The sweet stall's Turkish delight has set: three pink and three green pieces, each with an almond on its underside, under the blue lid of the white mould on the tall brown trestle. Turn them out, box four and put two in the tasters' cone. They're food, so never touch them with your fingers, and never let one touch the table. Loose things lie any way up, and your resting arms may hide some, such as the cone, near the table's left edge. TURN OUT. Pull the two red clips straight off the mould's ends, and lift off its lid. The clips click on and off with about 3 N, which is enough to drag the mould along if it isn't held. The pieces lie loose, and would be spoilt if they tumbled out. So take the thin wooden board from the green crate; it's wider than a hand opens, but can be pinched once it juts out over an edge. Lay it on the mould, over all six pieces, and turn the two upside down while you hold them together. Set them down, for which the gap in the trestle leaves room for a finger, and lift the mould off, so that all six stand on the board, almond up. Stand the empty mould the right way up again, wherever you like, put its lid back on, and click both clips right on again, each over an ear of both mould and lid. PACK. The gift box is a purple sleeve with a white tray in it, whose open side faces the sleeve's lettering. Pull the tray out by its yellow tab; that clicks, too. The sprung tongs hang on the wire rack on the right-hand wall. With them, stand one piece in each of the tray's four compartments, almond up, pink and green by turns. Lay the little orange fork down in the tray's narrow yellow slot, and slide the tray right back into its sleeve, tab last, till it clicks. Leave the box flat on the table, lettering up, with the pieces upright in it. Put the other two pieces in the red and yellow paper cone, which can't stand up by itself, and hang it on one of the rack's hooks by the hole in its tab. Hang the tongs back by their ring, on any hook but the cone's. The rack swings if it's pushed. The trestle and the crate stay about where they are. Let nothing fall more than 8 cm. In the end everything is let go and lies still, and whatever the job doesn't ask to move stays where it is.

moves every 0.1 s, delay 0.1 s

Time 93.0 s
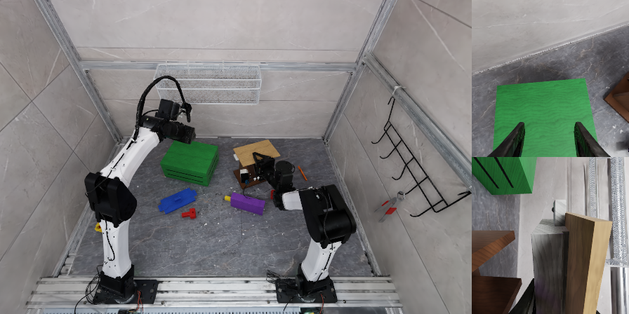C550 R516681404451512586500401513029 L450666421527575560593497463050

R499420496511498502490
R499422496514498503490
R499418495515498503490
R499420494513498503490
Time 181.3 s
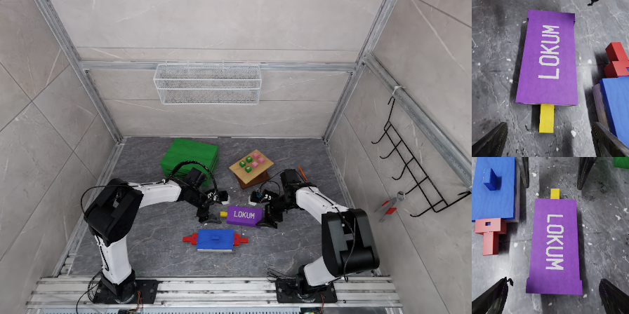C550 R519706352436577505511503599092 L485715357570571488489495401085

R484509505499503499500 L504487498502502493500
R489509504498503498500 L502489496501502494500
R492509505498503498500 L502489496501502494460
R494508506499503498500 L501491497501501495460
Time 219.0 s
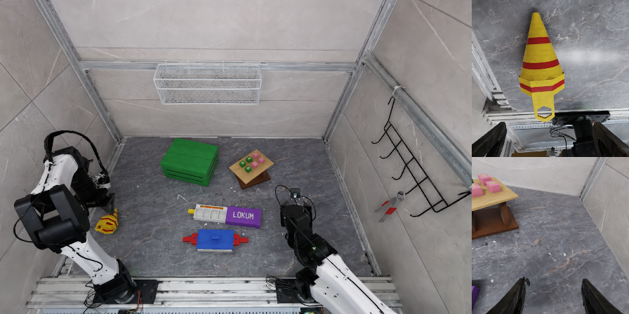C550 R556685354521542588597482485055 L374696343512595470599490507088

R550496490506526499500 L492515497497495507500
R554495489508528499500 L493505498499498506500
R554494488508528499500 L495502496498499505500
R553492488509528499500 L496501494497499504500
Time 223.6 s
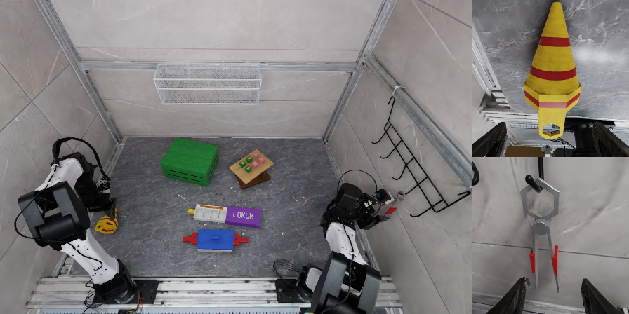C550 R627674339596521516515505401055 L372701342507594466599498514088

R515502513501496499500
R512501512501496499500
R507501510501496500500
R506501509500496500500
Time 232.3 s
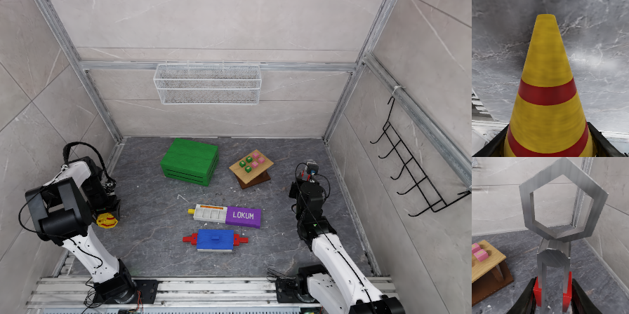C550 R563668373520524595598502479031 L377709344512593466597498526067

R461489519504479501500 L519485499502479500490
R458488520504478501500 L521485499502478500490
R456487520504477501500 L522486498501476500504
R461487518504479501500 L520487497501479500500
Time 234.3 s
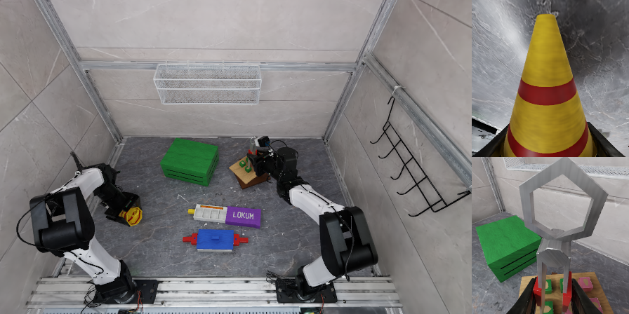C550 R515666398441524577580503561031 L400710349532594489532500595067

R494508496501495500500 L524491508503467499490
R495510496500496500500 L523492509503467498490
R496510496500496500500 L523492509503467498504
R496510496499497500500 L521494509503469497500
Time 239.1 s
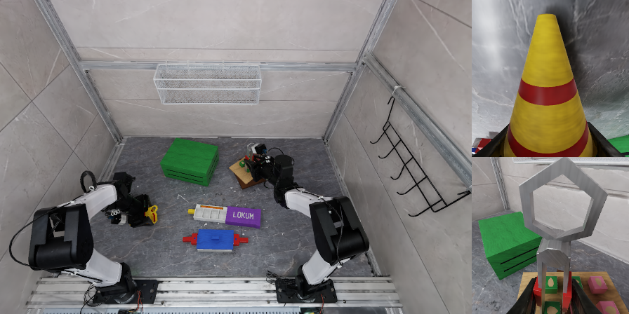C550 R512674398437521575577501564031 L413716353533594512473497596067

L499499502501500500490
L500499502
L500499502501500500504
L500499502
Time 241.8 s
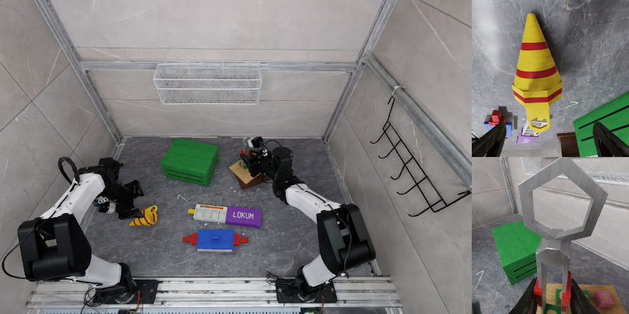C550 R506665395432522570572503569029 L409698355532594515479492598088

R464488472504482501490 L502497491514547505500
R464491472504482501490 L501497493516550506500
R464495471504482501490 L501497495518551506500
R465504472505482500490 L500497496518552506500
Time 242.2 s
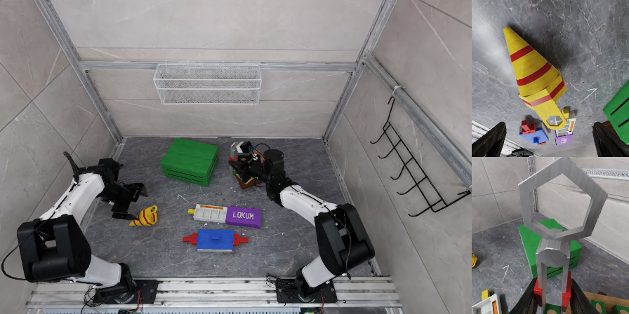C550 R494665387421522558560505580029 L409697353533594512523480595088

R466512474505482500490 L500497496519553506500
R467519476504483500490 L500497497519553506500
R469524477504484501490 L500497497519553506500
R470523477505484501490 L500497497519553506500
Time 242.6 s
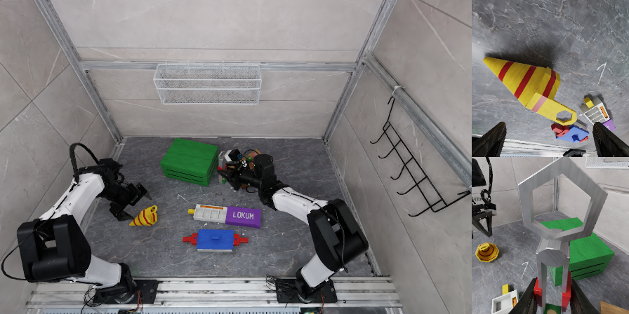C550 R483671380413523544547505588029 L410697352534593510566468568088

R471522477506485502490 L500497497519553506500
R479511483507488502490 L500497498515539504500
R479511483507488503490 L500497498515539504500
R478512483507488503490 L500497499516542504500
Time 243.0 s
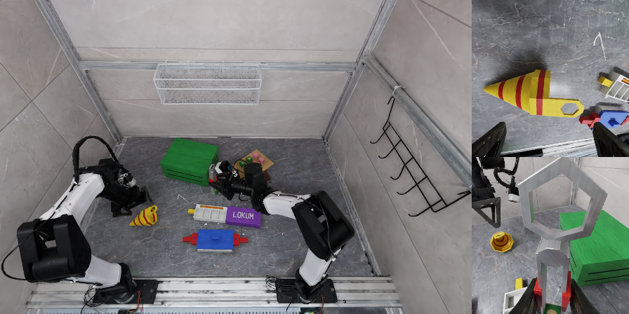C550 R475681374409524533536506593029 L410697352535593508590464526088

R474519480506486503490 L500497499518546505500
R480516482505488502490 L500497499515537504500
R485515486505490502490 L500497499516540504500
R490511490506492503490 L500497499516541504500
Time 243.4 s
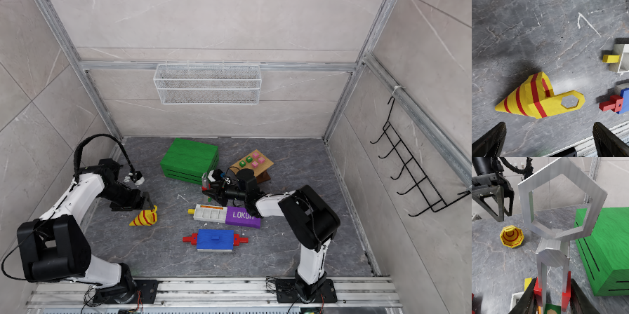C550 R468688370406524524526506596029 L409697352534594507593467485088

R491513491506493503490 L500497499516542504500
R492512491505494502490 L500497499514536503500
R495504493505495502490 L500497499518546505500
R497497495505496503490 L500497499522558506500
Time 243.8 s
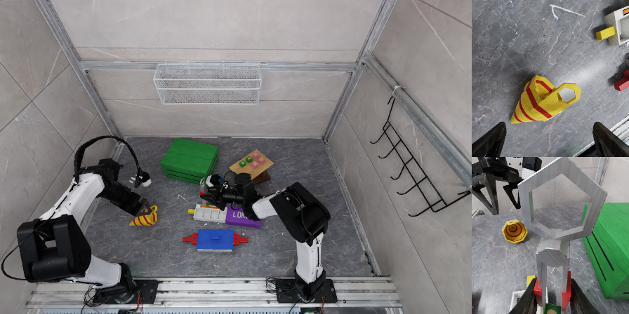C550 R466694368405523521523506597029 L409697351534594506581474447088

R498494496505496503490 L500497499526569507500
R499496496504497502490 L500497499528575508500
R499498496503497501490 L503500500523553499500
R500499496503497501490 L506503501517530490500
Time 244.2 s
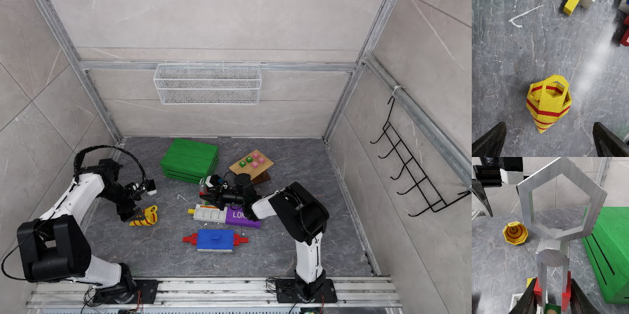C550 R465693368404521520522504598029 L409698351532595505535493407088

R500499496503497501490 L506503501510513488500
R500500497 L511505500506505485500
L514505501505501482500
L514506501503498482500
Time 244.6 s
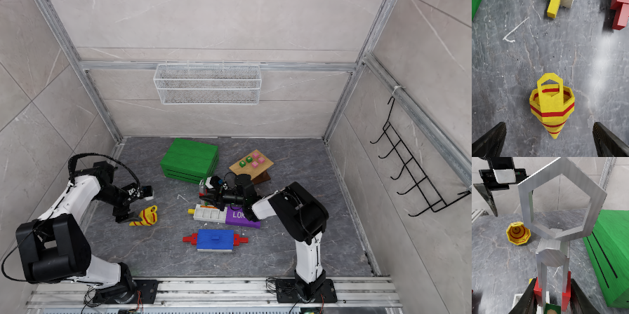C550 R465693367404520518519502598029 L408698352540591509519501402088

L514507501503496480500
L515506503503496479500
L514505503503496480500
L512502503503497485500
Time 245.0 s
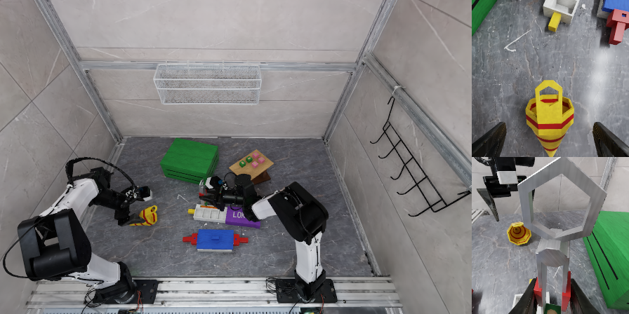C550 R465693367404519518518501598029 L410701352553584511523498403088

L510498502503499489500
L508497501503499492500
L507498500502499493500
L506499499501499494500
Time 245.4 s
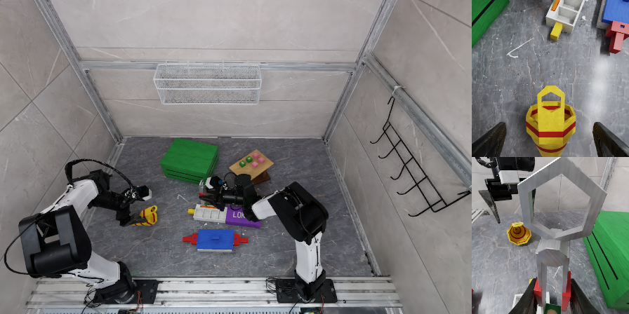C550 R465693367404519518518501598029 L411702352558580513524498403088

L507499499501500495500
L505499499501500496500
L504499499501500497500
L502500499
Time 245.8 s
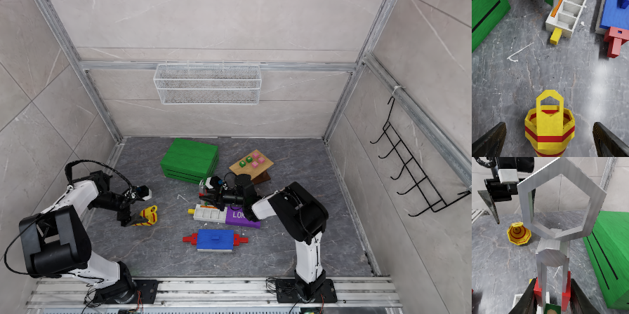C550 R465693367404519518518501598029 L413701352561578514525498403088

hold
hold
hold
hold
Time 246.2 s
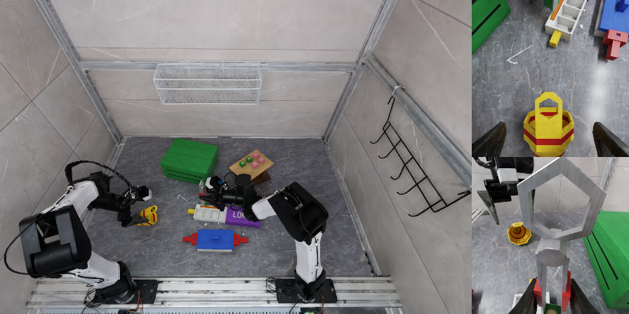C550 R465693367404519518518501598029 L413701352562577514525498403088

R496501495499499500490
R491501489499497500490
R487500484499496500490
R484500480498494501490
R484500480498494501490
R485500481498495502490
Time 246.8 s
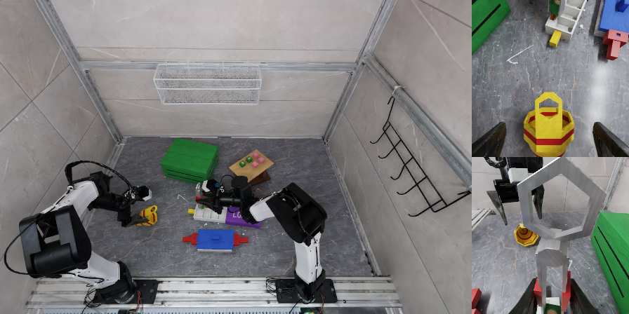C550 R462693362403519513514501599029 L413701352562577514525498403088

R490498487498496502490
R494496492499498502490
R497500497
R498504498
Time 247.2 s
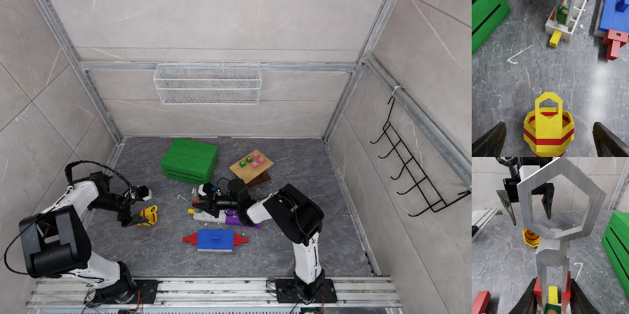C550 R459694359402519510511503599029 L413701352562577514525498403088

R498508498
R498510498
R498507498
R497504499
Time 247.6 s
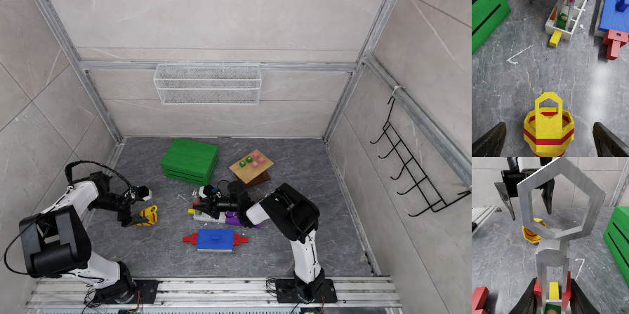C550 R459698359403520510511503599029 L413701352562577514525498403088

R497502499
R497502499
R498503499
R498503499
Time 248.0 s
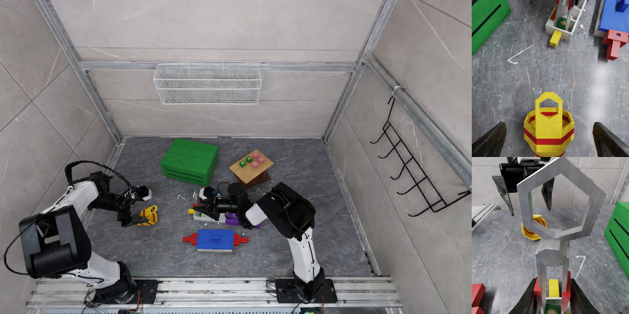C550 R459701359402520510511503599029 L413701352562577514525498403088

R498501498
R498501498
R499501498
R499501498
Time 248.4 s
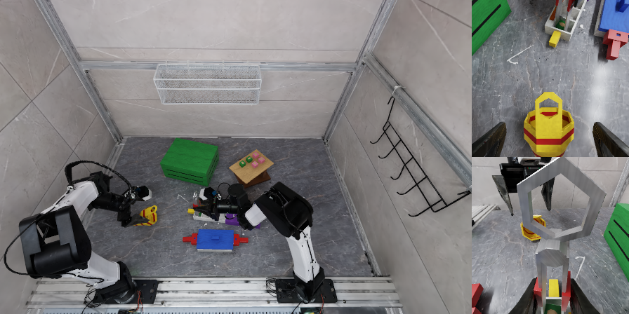C550 R459701359402518510511502599029 L413701352562577514525498403088

R499501498
R499501498
R499501498
R499501498
R499501498
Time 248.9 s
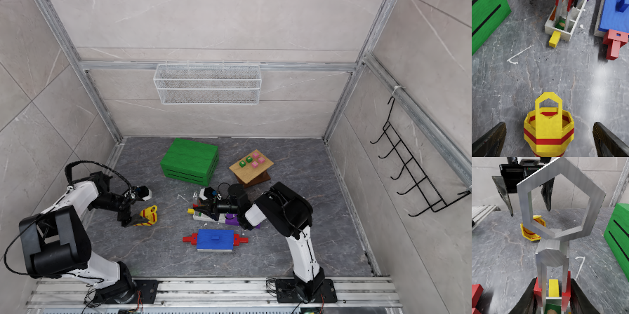C550 R459701359402518510511502599029 L413701352562577514525498403088

R499501498
R499501498
hold
hold
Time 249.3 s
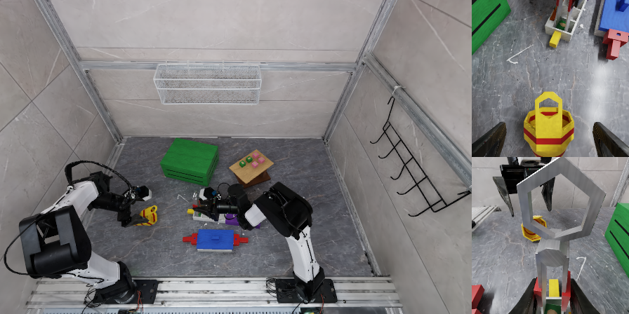C550 R458701359402518510510503599029 L413701352562577514525498403088

hold
R500501499500500500514
hold
R500501500500500500496
R500500501500500500487
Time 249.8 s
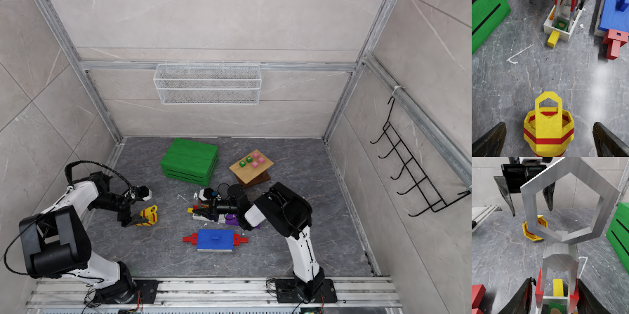C550 R458701358402518509510503599038 L413701352562577514525498403088

R500498502500500500493
R501498502
R500498502
R500498502
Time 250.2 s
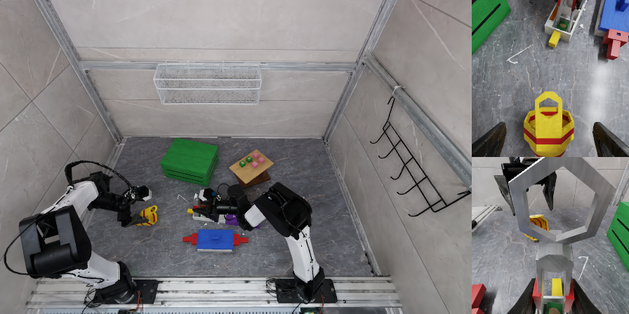C550 R458701358402518509510503599030 L413701352562577514525498403088

R500498502
R500499502
R500489501
R500479500
R500470500
R500460500
R504454505503501502500
R508453509503503502500
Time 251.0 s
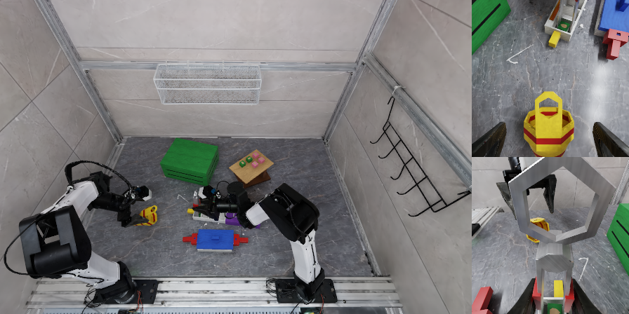C550 R459696357402520509510506599030 L413701352562577514525498403088

R518453517503507502500
R528453524502511501500
R539451532502515501500
R545450536502517501500
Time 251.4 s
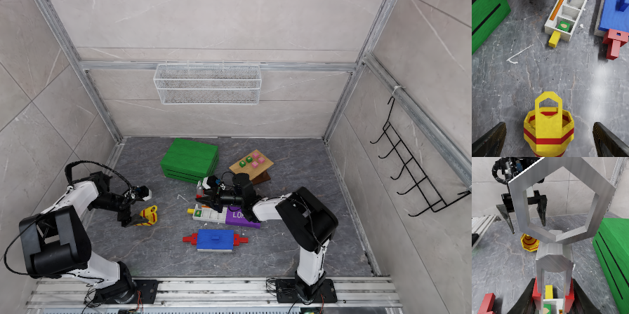C550 R465684362403519515516505599030 L413701352562577514525498403088

R549453539502519501500
R551456540501520500500
R545463536501519500500
R540468532501517500500
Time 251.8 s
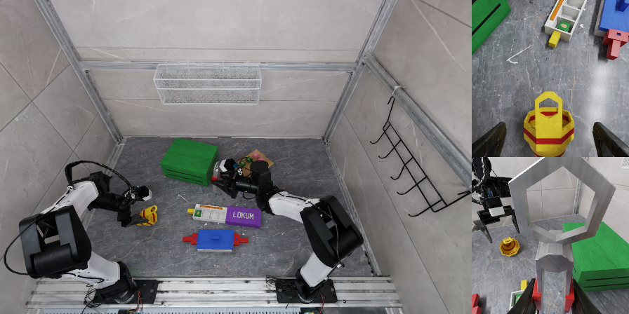C550 R481672374407519533534504594030 L413701352562577514525498403088

R536472528501516500500
R525479520501511501500
R527479521502512501500
R530478524503513501500
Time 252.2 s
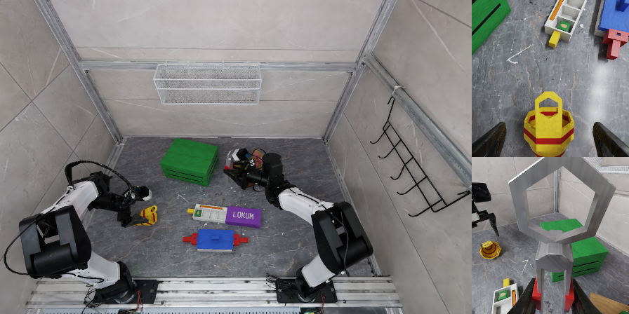C550 R491668381413521545547506588030 L413701352562577514525498403088

R536475529504515501500
R528473523506512502500
R528475522506512502500
R531477523506513502500
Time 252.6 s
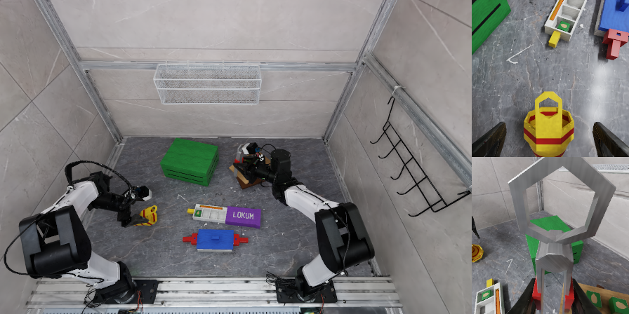C550 R501667389419522554557507582030 L413701352562577514525498403088

R536478528506515502500
R531477524506513501500
R528479524506512501500
R525482522506511501500
